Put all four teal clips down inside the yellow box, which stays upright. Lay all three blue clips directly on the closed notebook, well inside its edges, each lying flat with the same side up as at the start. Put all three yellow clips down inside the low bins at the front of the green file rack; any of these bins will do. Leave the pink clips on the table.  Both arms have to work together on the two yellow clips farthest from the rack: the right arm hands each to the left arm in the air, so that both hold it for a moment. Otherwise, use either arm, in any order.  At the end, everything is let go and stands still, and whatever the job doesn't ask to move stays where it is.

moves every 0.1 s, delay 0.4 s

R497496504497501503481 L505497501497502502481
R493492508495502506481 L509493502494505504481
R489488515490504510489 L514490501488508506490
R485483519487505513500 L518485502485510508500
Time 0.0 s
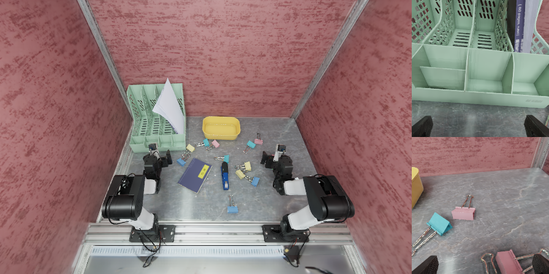C552 R594698376510533594599501489093 L436698377494533594599491509093

R486492518481508513500 L521490500480512509500
R487505513475510513500 L522501494475513509500
R488514509472512512500 L521511490472513510500
R489520507470513511500 L520514487471513510500
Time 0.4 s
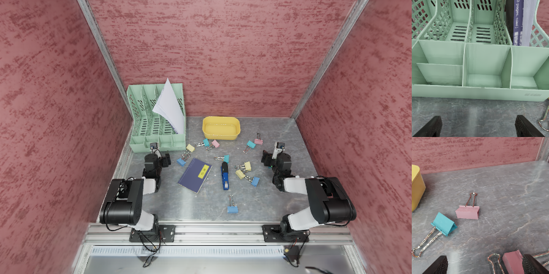C552 R592697379508539592599506489074 L438697377496539592600494507074

R489521505470515509500 L520512486471514509500
R489517505471516508500 L519512487471515509500
R489513505473517506500 L519514486471515509500
R490512505473518505500 L519514484472516509500
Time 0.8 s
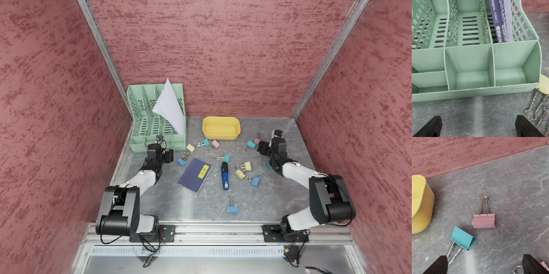C552 R586692388506555583597517481074 L444694378501556583600503497074

R491512503473519503500 L519512483473516509500
R491513502473520501500 L519508484473516508500
R492514500474520499500 L519506485474516508500
R493514498475520497500 L518506484474517507500
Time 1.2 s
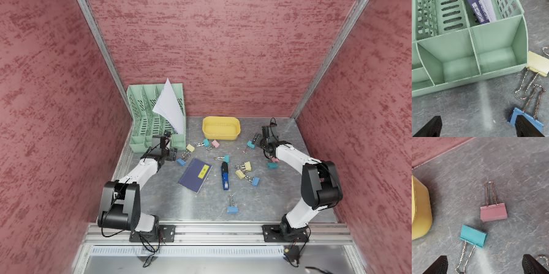C552 R580694395508574567592521465074 L449695378504575567598510483074

R497517494477518496500 L517507481474517507500
R501518491479516495500 L517507480473517507500
R506519487483512495500 L517506480473517506500
R507517488487509494500 L517505480473517506500
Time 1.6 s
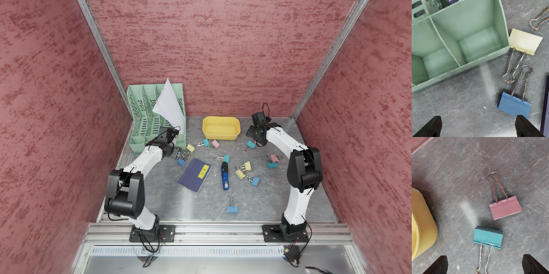C552 R574696402513587548584516448074 L454697377505588547594513467074

R507514491491506495500 L515508479474516505500
R505511497496504495500 L513510478474515505500
R505511498497503496500 L509512478479512503500
R506513498498502496500 L506513481483508502500
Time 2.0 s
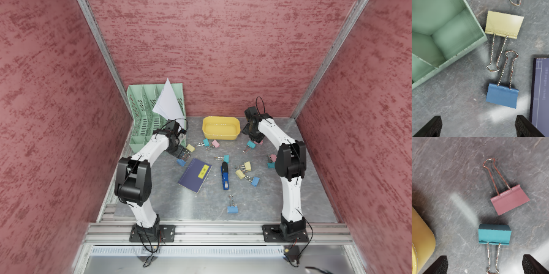C552 R571701404518593531576507436074 L459698376503596527587511451074

R506513498498502496500 L503512482488505501500
R507513498497502496500 L503510488492504500500
R507513497497502496500 L504509491495503499500
R507512496497502496500 L504508492495503499500
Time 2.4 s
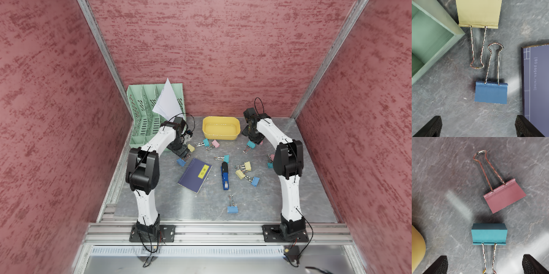C552 R572703403519594527574504433074 L463701374500600508580505440074

R507511497498502496500 L504510491495503499500
R507512497497502496500 L504511491495503499500
R507511496497501496500 L504512491495502499500
R506510496497501496500 L504512492495502499500
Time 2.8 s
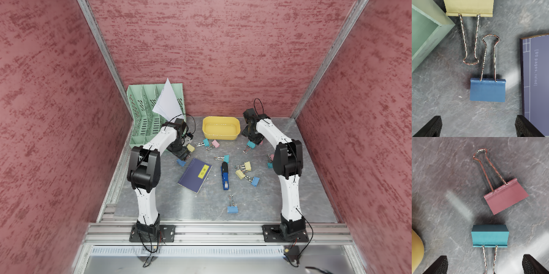C552 R571705404519594527574504433074 L463704373499600504578503438074

R506509496498501496500 L504511492495502499500
R506509496497501496500 L504510491495502499500
R506508496497501496500 L504509491495502499500
R506507496497501496500 L504508491495502499500
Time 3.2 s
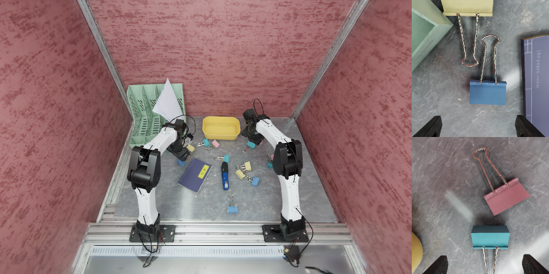C552 R571706404519594527574504433074 L463705373499600504578503438074

R505506496498501496500 L504507491495502499500
R505504497498501497500 L504506490495502499500
R503502497 L504506490494502499500
R502502498 L504506490494502499500
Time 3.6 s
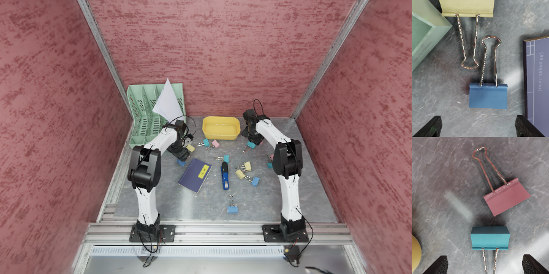C552 R572707404520594526574503433074 L463707373499600504578503438074

L503505490495502500500
L502502492496501500500
L500500495
L499500497
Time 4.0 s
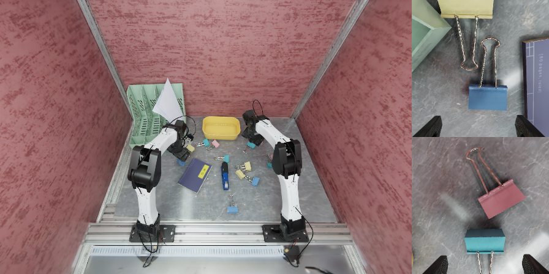C552 R573708403523594525574500432074 L463707373500600504578502437074

hold
hold
hold
hold
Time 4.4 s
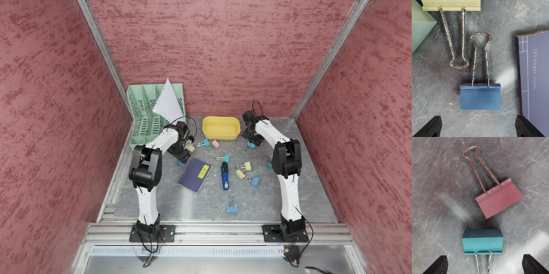C552 R573708403523594524573499432074 L464708371500600500577500436074

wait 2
R501504501 L500505501
R501510502500499500500 L500511500500501500500
R501519503 L500519500
R501527503 L499525500
R501529501 L500524502
R500526502 L501520504
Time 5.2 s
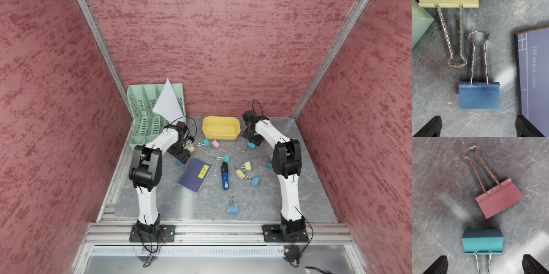C552 R573708403523594524573499432073 L464709370500600499577499436074

R500518503 L501513506503501499500
R500512504 L501510506503500499500
R501509502 L501506505
R501507501 L501504503
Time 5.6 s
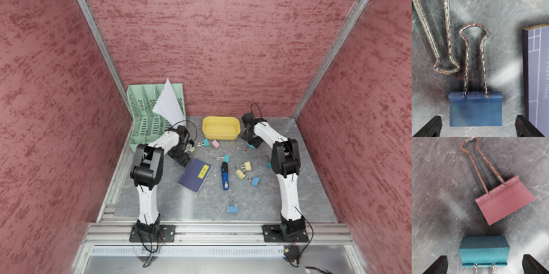C552 R573714403523594523573499432073 L463716368499600496576498435074

R501507499 L501503502
R501506499 L501502502
R502506499 L500502501
R502506498 L500502501
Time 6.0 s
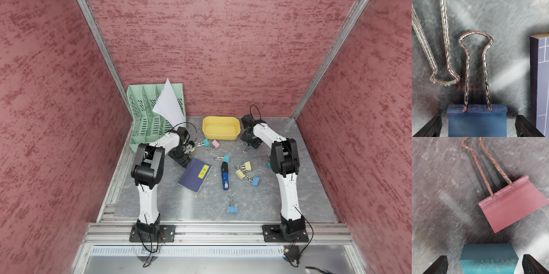C552 R573717404523594525573500432073 L464718369500600498576499435074

R501506498 L500502500
R501504499
R501502500500499500462 L500501501501500500461
R501500501500499500462 L500500501501500500461
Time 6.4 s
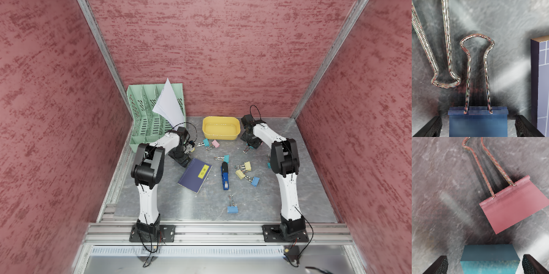C552 R573717404523594525573500432073 L464719370500600499576499435074

R501500500500499500480 L500500500500500500480
R501500499500500500488 L500500499500500500488
R501500499500500501488 L500500500500500500488
R501500499500500501488 L500500499500500500488
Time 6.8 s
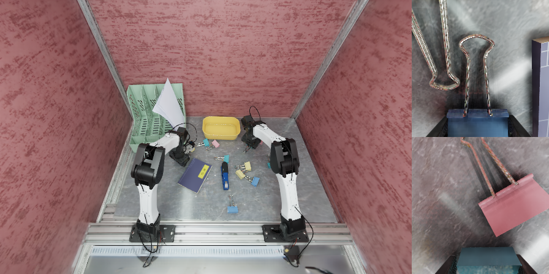C552 R573719404523594525574499433052 L464719370500600499576499435052

R501488499 L500487501
R500476499 L500474502502500500490
R500466499 L500465500501500500490
R500456500 L500458501501500500490
R498457502 L500458503
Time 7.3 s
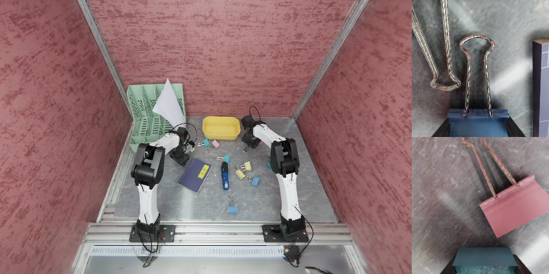C552 R573719404523594525575500433048 L464719370500600499576499435048

R497461502503500501490 L500461502503500499490
R496467501 L500470501503500499490
R496470503504500501490 L500476501503500499490
R496472505505500502490 L501479503504500499490
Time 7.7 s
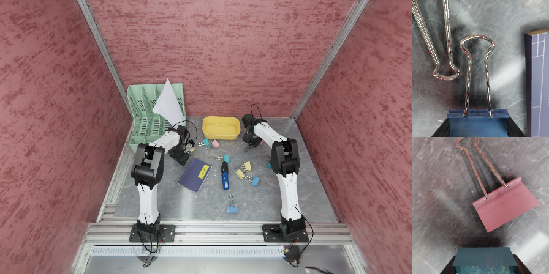C552 R574715403523595522574497433048 L464715369499600496576498435048

R496474505505500502490 L502479504505501499490
R496474506505500502490 L502479505505501499490
R495474506505500502490 L501481505505500499490
R495476506505500502490 L500487505503500500490
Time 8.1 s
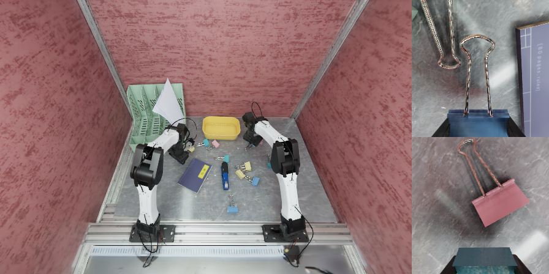C552 R574713403524595521574496433048 L464712369499600495576497435048

R497481503504500501490 L500495501
R497488501
R498496500 L499504499
R498501500 L499504500
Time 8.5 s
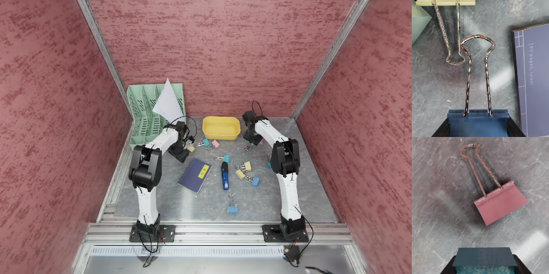C552 R574710403523595522574497433048 L464707370500600499576499435048

R499503500 L499504500
R500503500 L499504500
R500503500 L499504500
R500503500 L499503500
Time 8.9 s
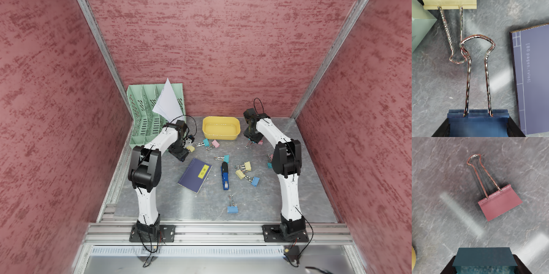C552 R574705404523594524574499433048 L464705370500600499576499435048

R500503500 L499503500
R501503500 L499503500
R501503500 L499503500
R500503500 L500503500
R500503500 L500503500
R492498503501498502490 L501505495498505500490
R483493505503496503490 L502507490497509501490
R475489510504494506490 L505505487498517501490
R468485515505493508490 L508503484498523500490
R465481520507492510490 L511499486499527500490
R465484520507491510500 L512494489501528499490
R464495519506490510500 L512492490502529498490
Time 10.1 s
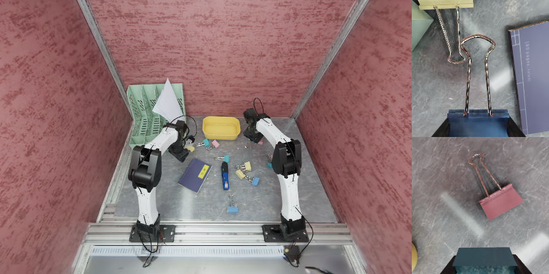C552 R573705404522594525575501434048 L464706369500600498573499432048

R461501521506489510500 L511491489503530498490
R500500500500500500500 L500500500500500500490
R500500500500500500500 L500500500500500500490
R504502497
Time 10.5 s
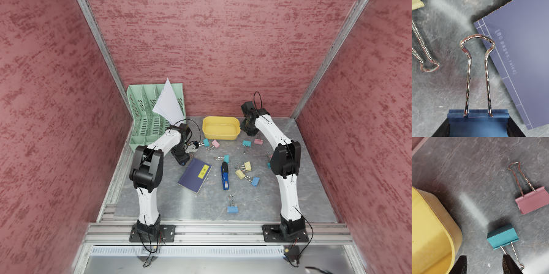C552 R563694411511592538577516439036 L467709365498600495555497416048

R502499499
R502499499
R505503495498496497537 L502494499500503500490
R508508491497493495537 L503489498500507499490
